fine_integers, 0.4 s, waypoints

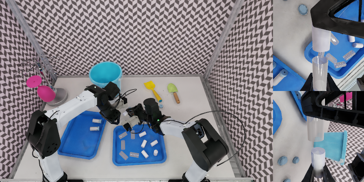R 349 -9 132, 49 76 -42, 29 31 91, 16. L 288 56 129, -6 -28 -96, -66 -71 24, 22. Camera -124 -63 881, 64 1 -77, 0 -100 -1
34917,-860,13178,7771,23124,15170,1554,28756,5578,12864,26706,-10179,661,2201

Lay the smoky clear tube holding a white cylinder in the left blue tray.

34448,-383,13027,6500,23142,14650,1344,28737,5579,12847,26706,-10182,652,1724
